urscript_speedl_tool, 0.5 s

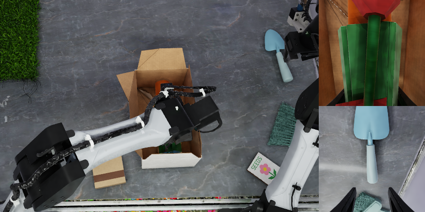R 434 761 452, 1 100 0, 99 -1 13, 54. L 66 804 242, -1 96 28, 100 -2 10, 63. Camera 850, 5 93 36, 100 -5 0

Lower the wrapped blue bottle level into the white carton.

speedl(in_tool([0.000, 0.000, 0.000, 0.00, 0.00, 0.00]), a=5) # right
rq_move(107) # right
speedl(in_tool([0.001, 0.001, 0.000, -0.01, 0.02, 0.00]), a=5) # left
rq_move(40) # left
